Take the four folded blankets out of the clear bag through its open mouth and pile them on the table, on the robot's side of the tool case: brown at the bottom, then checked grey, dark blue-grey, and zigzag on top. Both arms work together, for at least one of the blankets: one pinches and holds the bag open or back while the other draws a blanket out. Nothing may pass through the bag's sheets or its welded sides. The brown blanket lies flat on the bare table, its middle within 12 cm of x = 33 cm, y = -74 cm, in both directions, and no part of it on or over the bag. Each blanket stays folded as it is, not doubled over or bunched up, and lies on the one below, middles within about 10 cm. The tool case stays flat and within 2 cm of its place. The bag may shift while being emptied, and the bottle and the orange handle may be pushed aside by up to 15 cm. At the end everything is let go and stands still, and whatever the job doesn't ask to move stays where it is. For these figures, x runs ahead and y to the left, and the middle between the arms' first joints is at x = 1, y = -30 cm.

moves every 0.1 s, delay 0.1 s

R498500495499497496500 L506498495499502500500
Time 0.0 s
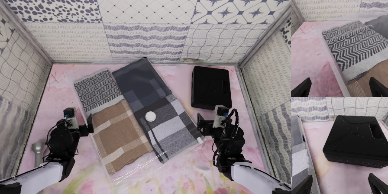C563 R574672311497543590600503502093 L424674312494543590600506504092

R495500490499494493500 L512495490498505500500
R490500478498487484493 L525489480495510499500
R486498469498481476493 L537483474494515499500
R482497463499475470491 L546484467492519499500
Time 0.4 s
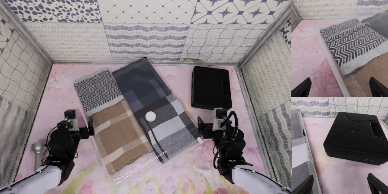C563 R573673307496545589600495507088 L427672309498545590600506500092

R477500461498471467494 L549494461488520500500
R476505458497468466492 L552504454484522502494
R475508457496467465495 L554509450482524503494
R476510455497467465492 L556510447481525504491
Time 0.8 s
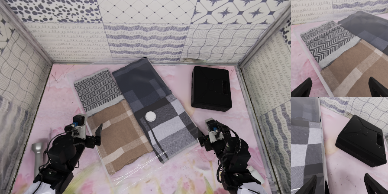C563 R568670296488547587589466531078 L444665298517549585597504478089

R476512454497466465494 L558508447482525505495
R477514453497466465492 L560507448484525506490
R478515453497466466495 L558506449485524506492
R478516452497466466492 L555508450486522507488
